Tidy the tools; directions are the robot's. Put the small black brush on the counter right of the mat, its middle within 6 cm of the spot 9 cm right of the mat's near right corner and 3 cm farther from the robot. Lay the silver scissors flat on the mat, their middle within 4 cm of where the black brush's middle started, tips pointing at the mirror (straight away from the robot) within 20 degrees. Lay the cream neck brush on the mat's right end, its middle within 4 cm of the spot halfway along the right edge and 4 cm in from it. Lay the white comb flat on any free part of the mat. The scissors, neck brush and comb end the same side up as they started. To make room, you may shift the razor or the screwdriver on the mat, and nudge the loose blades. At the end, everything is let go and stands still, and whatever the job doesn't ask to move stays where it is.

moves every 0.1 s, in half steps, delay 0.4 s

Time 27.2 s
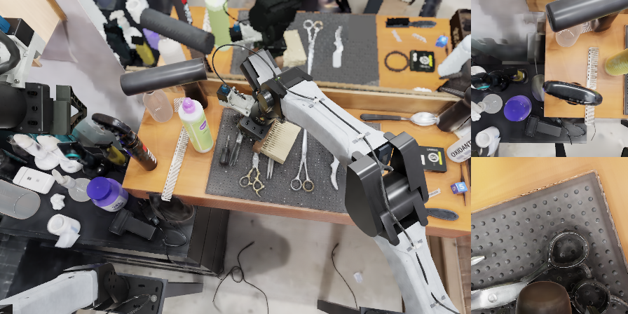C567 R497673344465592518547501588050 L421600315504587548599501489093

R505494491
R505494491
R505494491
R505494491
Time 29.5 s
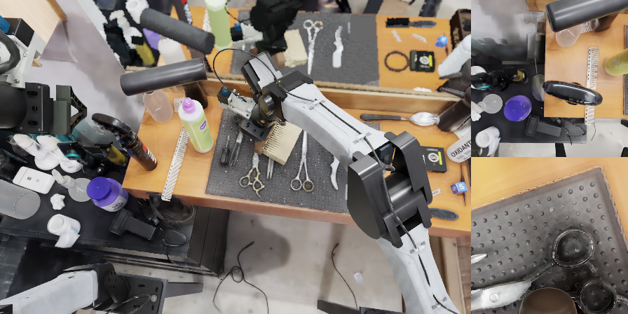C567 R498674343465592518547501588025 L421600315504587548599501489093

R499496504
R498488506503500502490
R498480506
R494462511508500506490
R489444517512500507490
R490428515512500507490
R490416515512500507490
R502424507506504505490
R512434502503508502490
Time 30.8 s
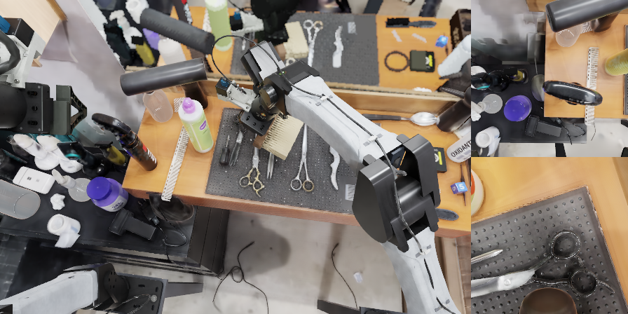C567 R498663343464591520547500588025 L421600315504587548599501489093

R656506481495576496490
R665516476494584495490
R670518472492588497490
R668516472494590498490
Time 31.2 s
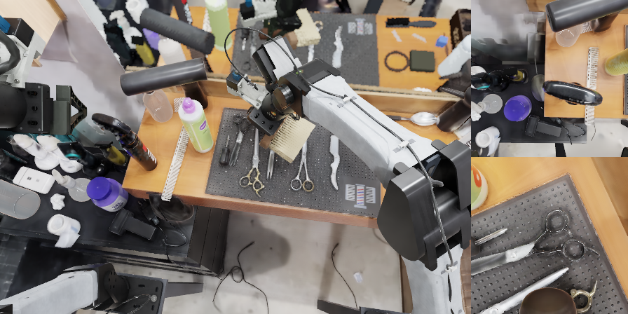C567 R508656340466590528562499579025 L421600315504587548599501489093

R664516474494586498490
R659516473495584496490
R640520476497576498490
R626524477497568498490
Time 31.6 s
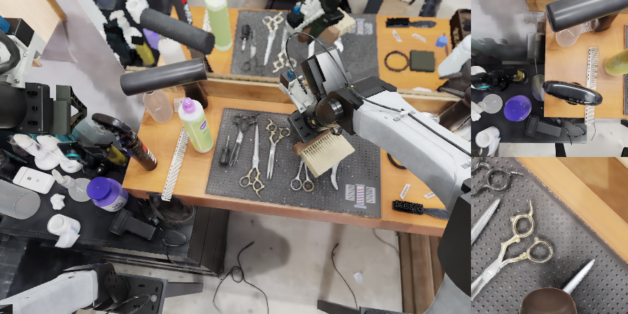C567 R531657335479591535586500551025 L421600315504587548599501489093

R606536479497558498490
R593548479495550496490
R569562481495538496490
R551570484495528496490
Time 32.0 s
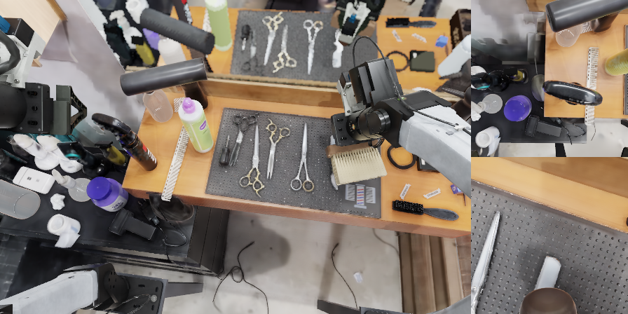C567 R555658331494592539599501513025 L421600315504587548599501489093

R534570486495518496490
R524574486492512497490
R518572487491508495490
R518570487489506494490
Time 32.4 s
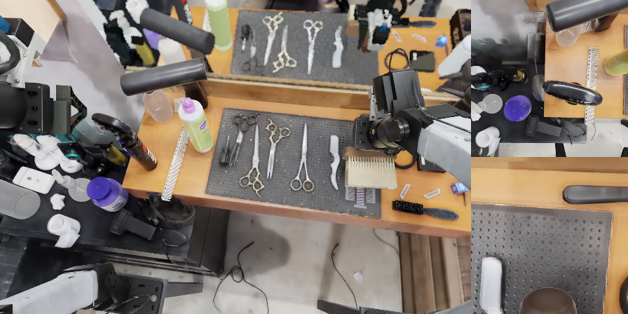C567 R568664329503591541599502488025 L421600315504587548599501489093

R517558485489506494490
R517548485489504494490
R517542485489504494490
R517542485488504496490
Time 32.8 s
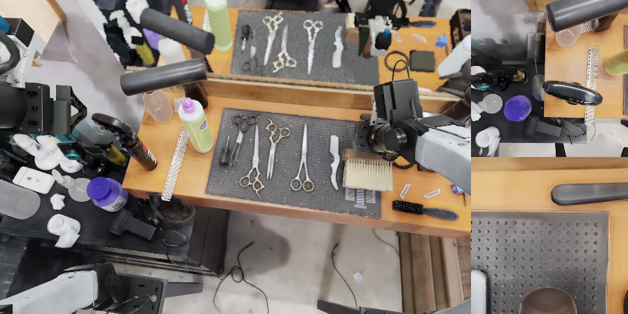C567 R568669330503590543599503486025 L421600315504587548599501489093

R517542485489504494490
R517542485489504494490
R513534487491504495490
R509518492494502498490
R504506498
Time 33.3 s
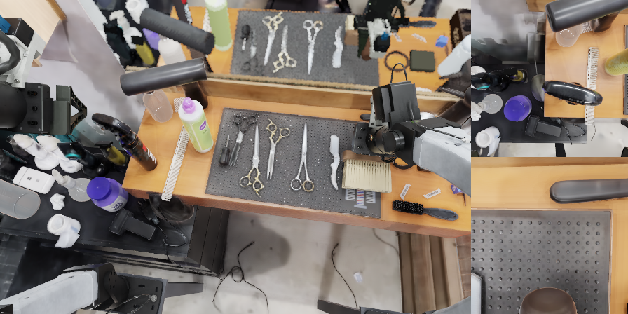C567 R569670330504591542599503485025 L421600315504587548599501489093

hold
hold
hold
R500502500500500500516 L509514495500500500460
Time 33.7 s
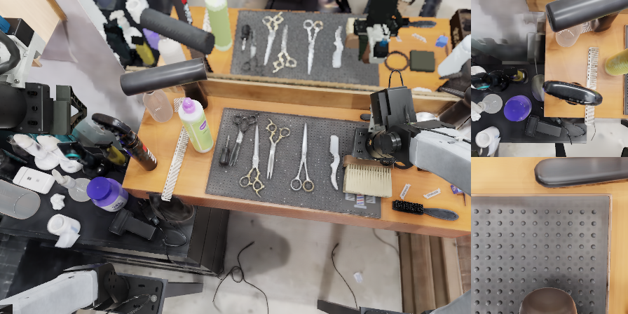C567 R570675328506592538599500484025 L421600315504587548599501489093

R500500500500500500516 L517528491497502500460
R500494500503500500511 L532556482497502500477
R500486503 L544572476497504500495
R498468512509500502500 L557598466494502501500
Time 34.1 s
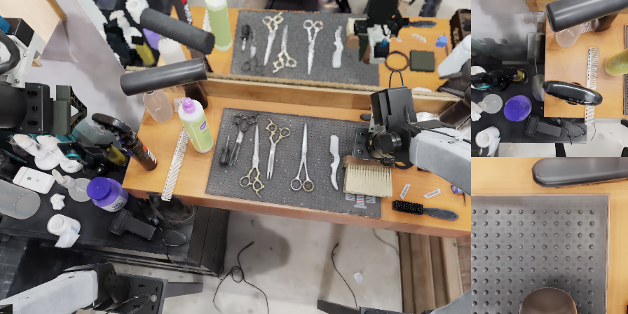C567 R571675328506592538599500484027 L421601315504587548599501489082

R497450520514500501500 L565616463494502501500
R497430520514500501500 L568630460493500502500
R498410522516500502500 L565636460490498503500
R499388517516500502500 L554636464489494504500
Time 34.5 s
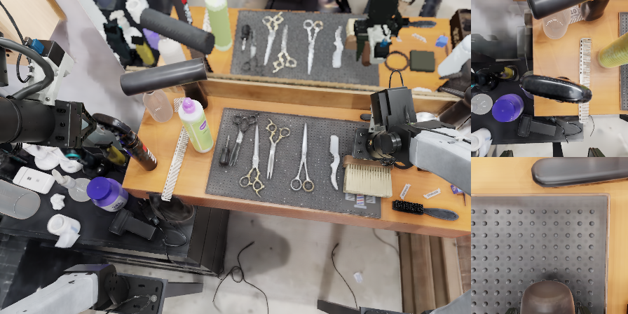C567 R571675328506592538599500484040 L430613312508589546598501483049

R500374516517502501500 L543636468489492504500
R505360491514502501500 L528626474492490504500
R510352472512504502500 L519618477492490504500
R515348456510506503500 L502608484489490504500
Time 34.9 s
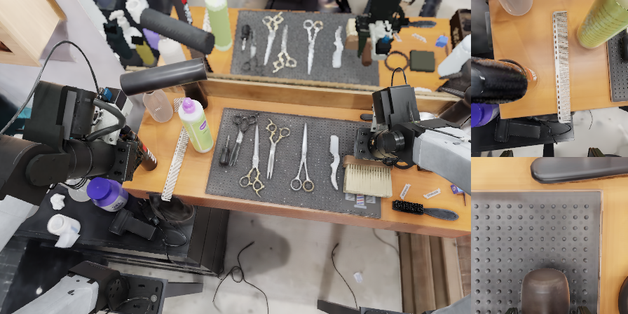C567 R571670327506593537599500484040 L443636306510591541597500476049

R517348452510506503500 L492600488488490506500
R515366456510506503500 L484574495492490504500
R511384463512504504500 L481552498495492503500
R507416472509502502500 L484528500498494503500
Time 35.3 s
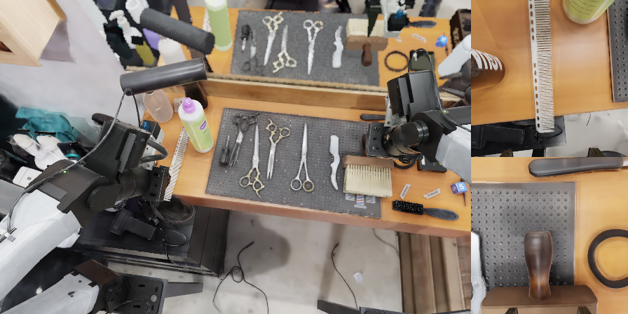C567 R572656320507594534599499483040 L448654303509592538597500477049

R505440478506502502500 L487516500
R500456490508500503500 L490510500
R500462500510500503500 L492508501
R498462506510500503500 L493508499
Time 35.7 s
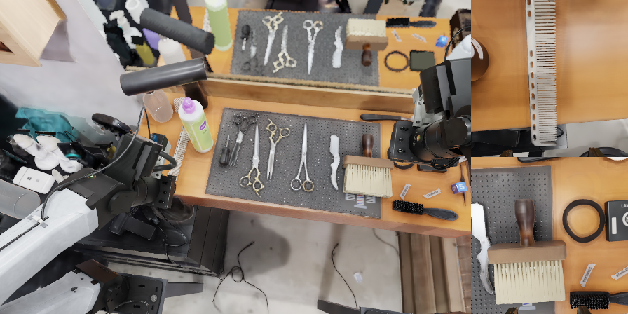C567 R575640310508594532598498480040 L448666302507594534598500479049

R496462505510500503500 L493506499
R496462505510500503500 L494504501
R495464506513500503500 L496502502
R495468506510500503500
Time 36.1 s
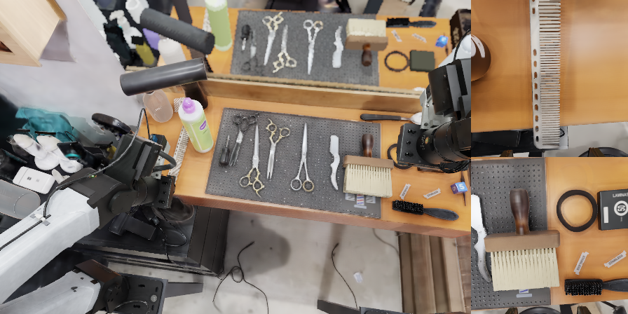C567 R576638307509595530598498479040 L447667302506594533598500480049

R495480503506500502500
R496492502
hold
hold
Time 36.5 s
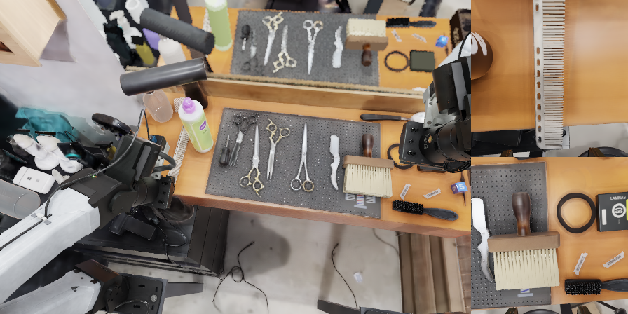C567 R576635308508594533598498479040 L446667302506594533598501481049

hold
L501510506
L502522514
L503534515
L503538512
L502540507
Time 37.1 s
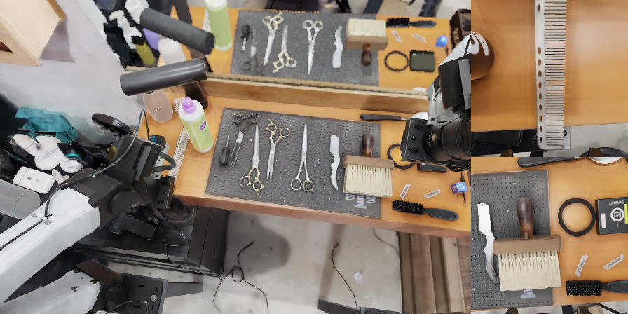C567 R576633308508594535598500479040 L446667303506594534598501481049

L502538501
L501532498
L501526498
L503514500
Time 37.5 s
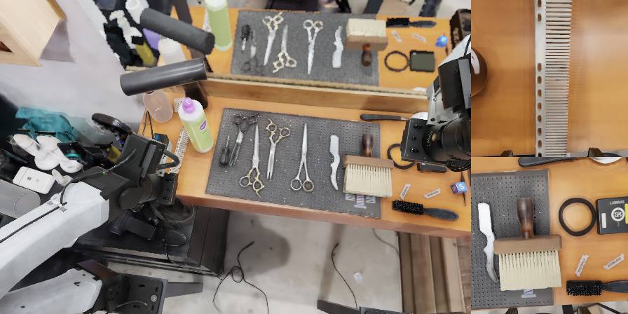C567 R576633308508594534598500479040 L447673306505594535598501482049

L501508498
L499508494
L501508493
L501508493
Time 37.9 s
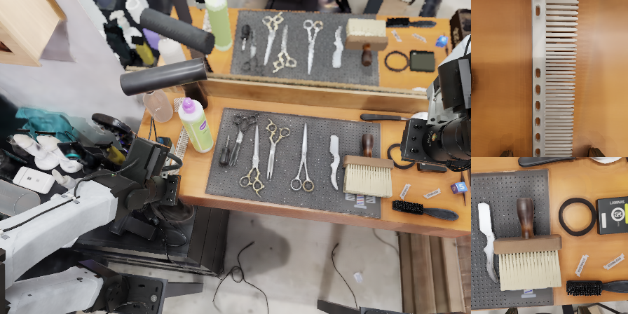C567 R576633308508594534598500479040 L447678306505594535598501483049

L501508493
L501508493
L501508493
L501508493
L501508493
L501508493
L499508492
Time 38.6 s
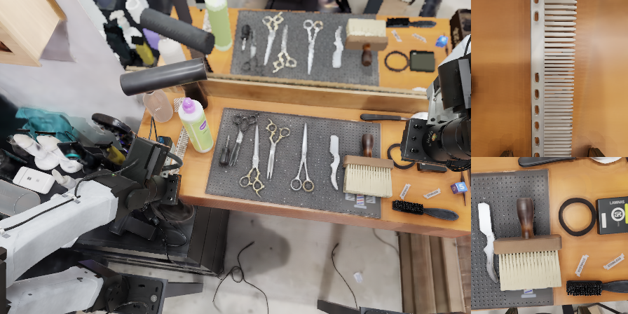C567 R576633308508594534598500479040 L447678307506593535598501482049

L501508493
L501508493497502500463
L499508492497502500463
L497504490496502502483
L497504490494502501489
L497504490497502500489
L499502492497502500489
L497504490
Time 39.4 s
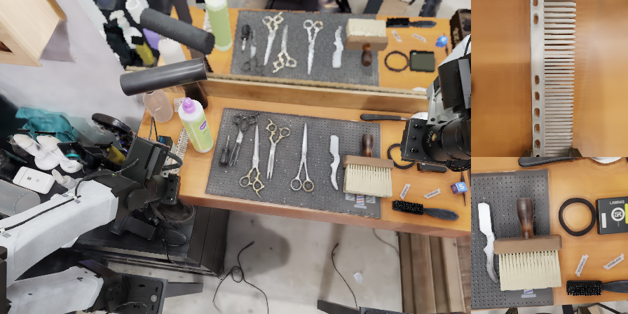C567 R576633308508594534598500479040 L447678307506593536598501482025

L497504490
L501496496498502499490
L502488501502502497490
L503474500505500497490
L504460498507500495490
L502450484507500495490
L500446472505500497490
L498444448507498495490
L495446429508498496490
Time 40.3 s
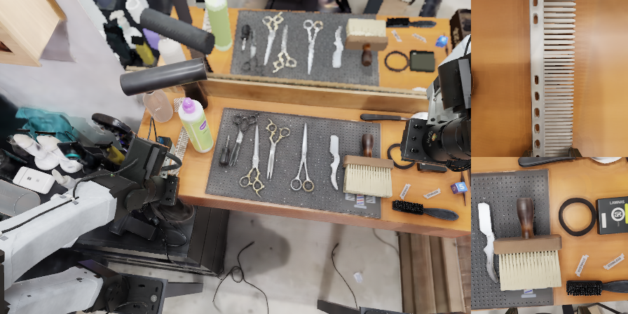C567 R576633308508594534598500479040 L446676305506594534598501481025

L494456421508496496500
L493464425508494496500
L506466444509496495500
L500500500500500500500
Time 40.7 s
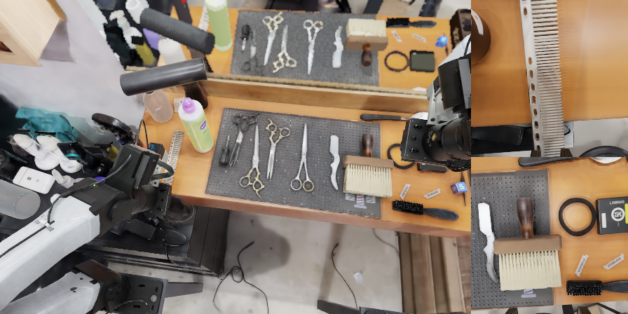C567 R576633308508594534598500479040 L444670295506594532598501480014

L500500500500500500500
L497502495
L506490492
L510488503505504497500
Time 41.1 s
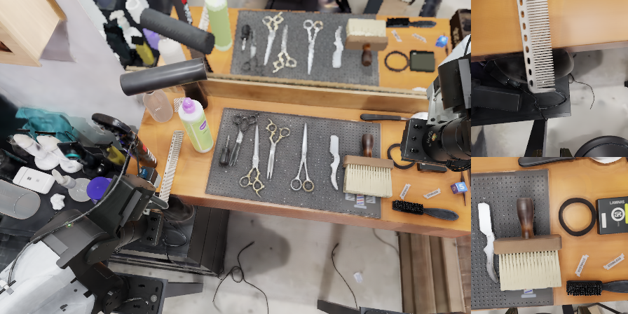C567 R576633308508594534598500479040 L443666284507594534597501478014

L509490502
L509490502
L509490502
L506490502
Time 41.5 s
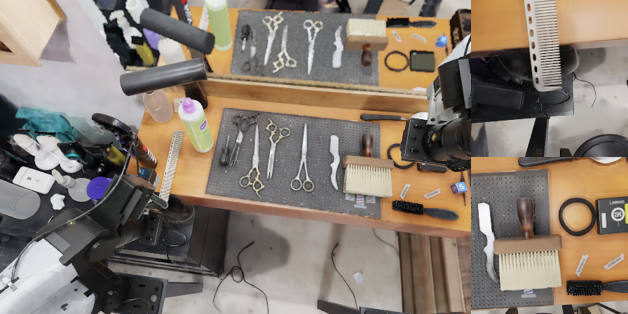C567 R576633308508594534598500479040 L442668284504595531598503479014

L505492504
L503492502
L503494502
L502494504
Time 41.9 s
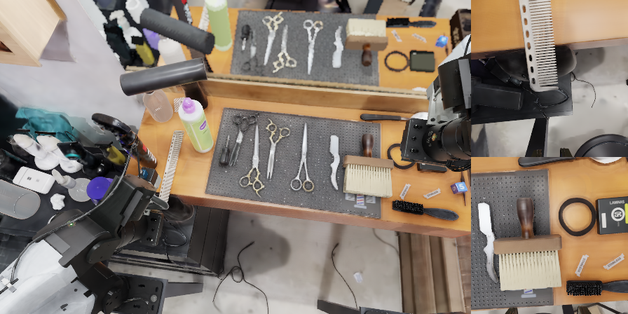C567 R576633308508594534598500479040 L442667284505595532597502477014

L503494505
L502494504
L507492523502496497533
L512488540501494496533
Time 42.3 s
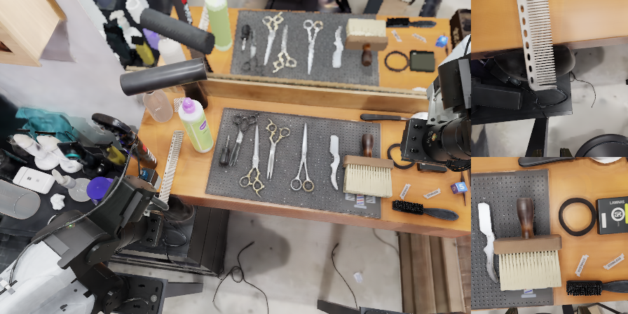C567 R576633308508594534598500479040 L443667283506595532597502477014

L516494564502490494516
L516504576497488495500
L511528563492492497500
L507544546490494497500
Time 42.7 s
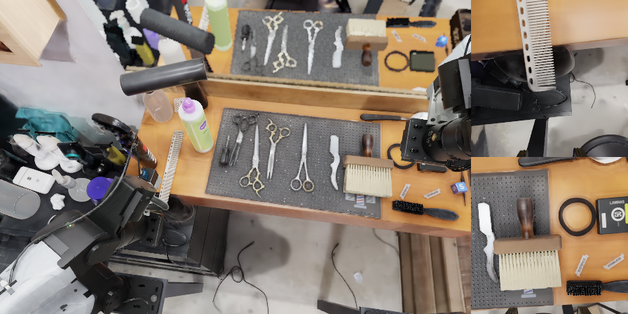C567 R576633308508594534598500479040 L443667285506594533597502477038

L504544524494498498500
L503542512
L502534504
L496538492494500498500
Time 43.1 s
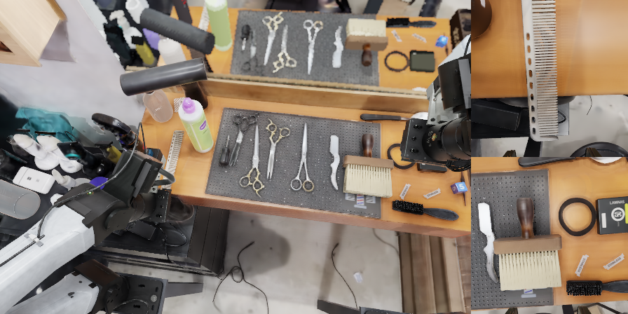C567 R576633308508594534598500479040 L445670295504595531599501485046

L493532487493500499500
L491524485493500499500
L493520487494500501500
L492520488
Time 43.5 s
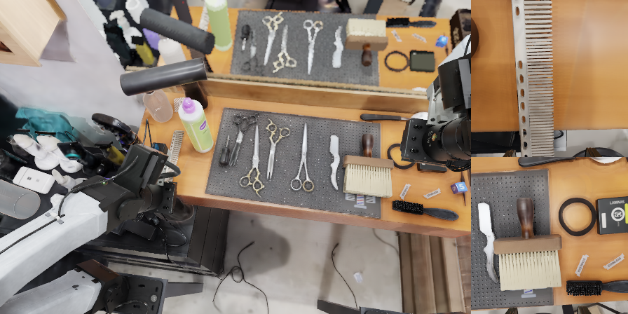C567 R576633308508594534598500479040 L447674300505595532599500485046

L492520488
L493520487493500499500
L494514488
L497506495
L500504497
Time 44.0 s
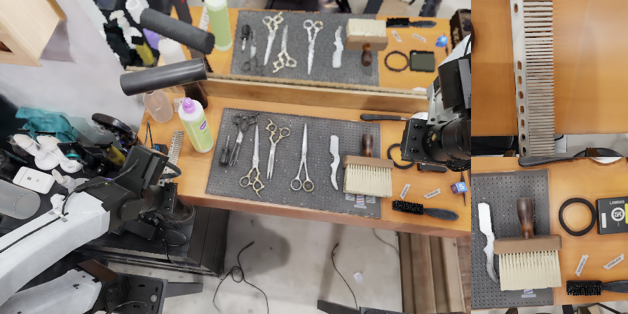C567 R576633308508594534598500479040 L446675300505595532599500486046

hold
hold
hold
hold
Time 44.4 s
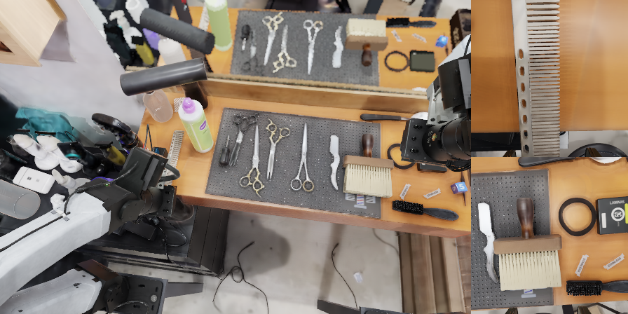C567 R576633308508594534598500479040 L445677298505595529599500486046

L502482507503500500500
L504462514506500499500
L505456522
L512448540508500496500
L515456555508500496500
L514470560507500498500
L509496540501500498500
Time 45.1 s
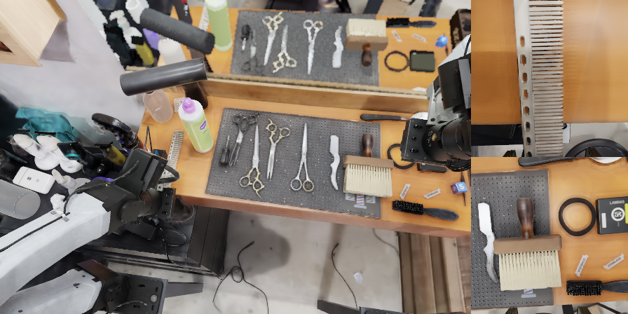C567 R576633308508594534598500479040 L445677297504596527599500485046

L504512524
L506512518
L504512511
L500512500
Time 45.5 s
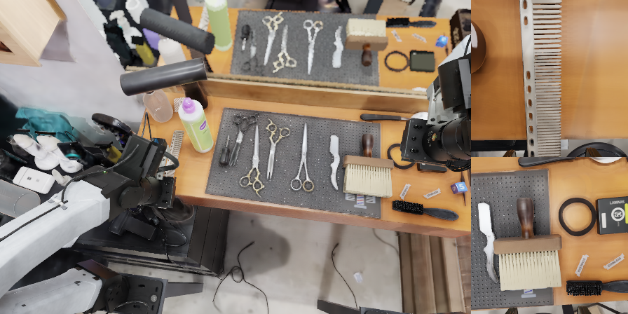C567 R576633308508594534598500479040 L446674302504596528599500486046

L498506499
hold
hold
hold
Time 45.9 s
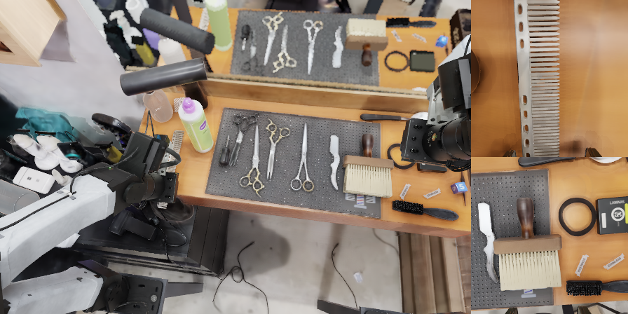C567 R576633308508594534598500479040 L447676306505595530599499486046

L496498505498498503500
L491496508496498505500
L489504504496498505500
L493504502
L498506506
L498508506
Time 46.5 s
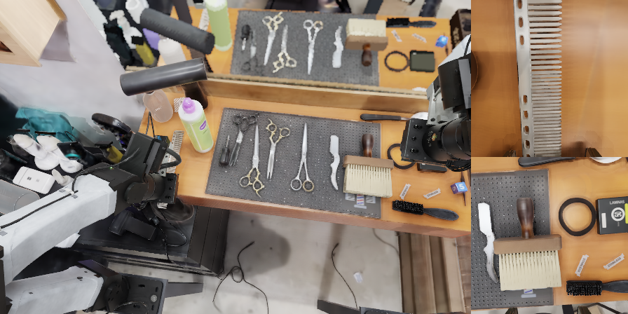C567 R576633308508594534598500479040 L446677305504596528599500486046

L497508500
L497508498
L497508498
L497508498
